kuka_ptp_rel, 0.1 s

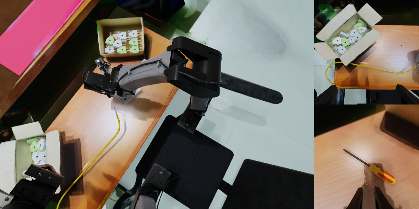R joints 23 101 59 -26 24 42, 372 -109 39, 47 -22 -86, -41 -91 1, 20. L joints 12 76 99 -84 7 11, 273 241 306, 48 -1 -88, -2 -100 0, 92. Camera 87 -2 698, 11 -17 -98, -86 -52 0

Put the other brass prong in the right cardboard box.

R: PTP_REL {A1 0.13, A2 0.92, A3 0.23, A4 0.23, A5 0.35, A6 0.66}
R: GRIP(20.9)
